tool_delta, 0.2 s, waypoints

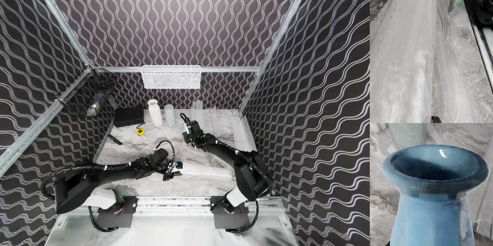R 24 669 446, -27 69 67, 91 -5 41, 56. L -30 733 202, 79 60 -9, -5 -8 -100, 4. Camera 800, 0 78 63, 100 0 0

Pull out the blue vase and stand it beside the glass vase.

R577523567482531515460 L513478538510516503496
